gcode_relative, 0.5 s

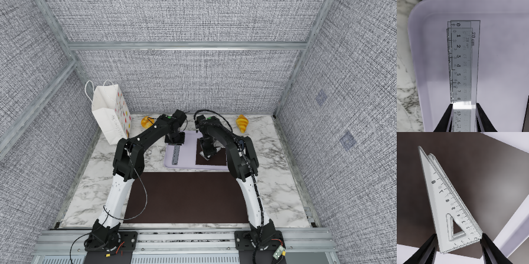R 414 -106 33, 0 -1 -100, -97 -25 0, 54. L 470 64 48, 22 -4 -97, -8 -100 2, 27. Camera -126 -52 876, 64 0 -77, -1 -100 0

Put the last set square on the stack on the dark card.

T1 G91 G1 X0.1 Y-0.2 Z-0.4 A0.0 B0.0 C0.0 S42.3
T2 G91 G1 X0.8 Y1.6 Z0.6 A0.2 B-0.1 C0.1 S15.8
